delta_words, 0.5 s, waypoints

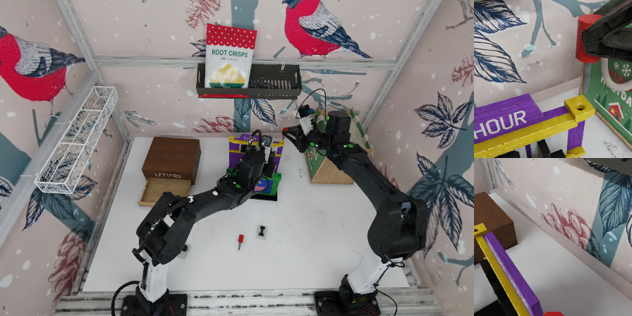R 193 619 627, -72 32 61, 65 0 76, 16. L 131 675 578, 45 20 87, 88 1 -47, 32. Camera 919, 2 78 63, 100 -2 0

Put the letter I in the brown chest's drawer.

R down 7 away 2 tipaway 0 close 16 L left 1 up 1 tipaway 0 close 1
